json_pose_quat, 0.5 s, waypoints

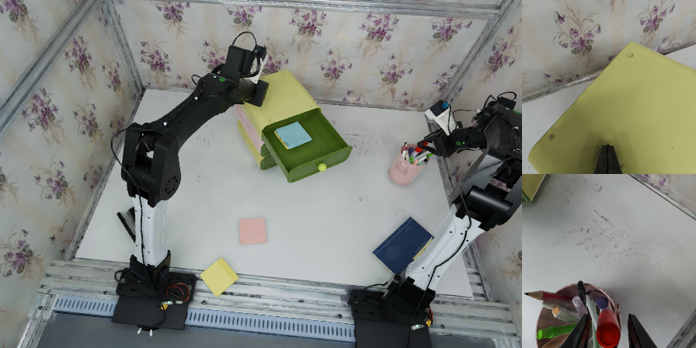R 457 -425 149, 47 48 -74, 70 -72 -2, 31. L 530 89 239, 74 -30 -61, -37 -93 -1, 0. Camera -196 28 875, 56 3 -83, 9 -100 2
{"right": {"position": [0.457, -0.425, 0.149], "rotation": [0.146, -0.866, -0.348, -0.329], "gripper": 0.031}, "left": {"position": [0.530, 0.089, 0.239], "rotation": [0.082, 0.879, -0.172, 0.437], "gripper": 0.000}}

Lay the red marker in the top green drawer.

{"right": {"gripper": 0.020}, "left": {"position": [0.526, 0.089, 0.227], "rotation": [0.080, 0.889, -0.174, 0.416], "gripper": 0.001}}
